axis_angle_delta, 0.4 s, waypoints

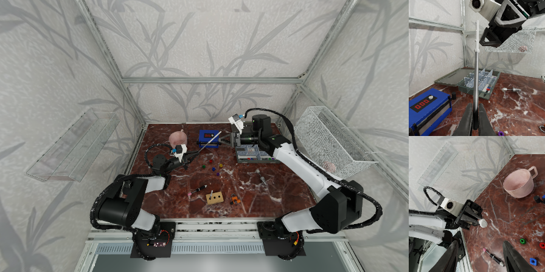R 339 -26 302, 18 94 -29, 66 -34 -68, 49. L 316 98 215, 39 -91 11, -92 -39 0, 6. Camera -45 55 798, 63 1 -77, 0 -100 -1

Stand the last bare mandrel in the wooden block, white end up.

right position: 1.1 2.1 -0.5; rotation: -0.42 -0.47 -0.78 0.6; gripper: 5.0
left position: 0.0 0.0 0.0; rotation: -0.17 -0.64 0.75 0.1; gripper: 0.0
